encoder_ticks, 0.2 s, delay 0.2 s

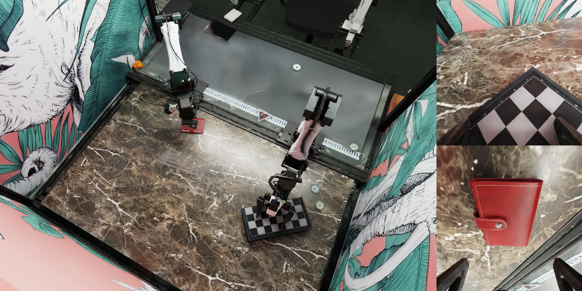R joints 40 74 46 -59 -11 107, 131 -148 71, -10 17 -98, -92 -40 2, 94. L joints 3 93 23 43 -1 8, 387 323 61, 88 5 -46, 0 -99 -12, 94. Camera 687 270 1150, -40 -22 -89, -47 88 -1
2497,2889,2568,1372,1921,3264,94,2086,3103,2309,2533,2032,2134,94

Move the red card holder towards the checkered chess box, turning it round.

2496,2942,2476,1521,1922,3258,94,2086,3103,2309,2533,2032,2134,94
